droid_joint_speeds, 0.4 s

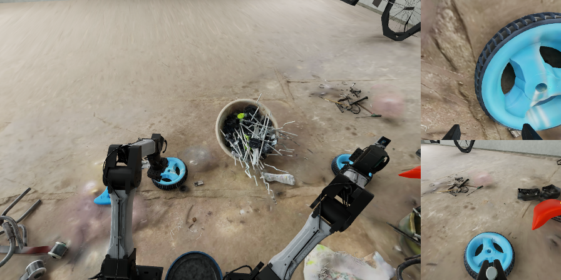R joints -46 141 106 20 0 0, 487 -711 339, 68 -69 -24, -71 -70 0, 7. L joints 1 139 97 -47 0 -79, 448 223 128, 3 0 -100, 99 -17 3, 59. Camera -81 -60 1009, 67 4 -75, 6 -100 0

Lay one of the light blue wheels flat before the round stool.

[0.00, 0.46, 0.48, -0.01, 0.00, 0.01, 1.00, 0.01, 0.25, -0.01, 0.26, 0.01, 0.04, 0.37]
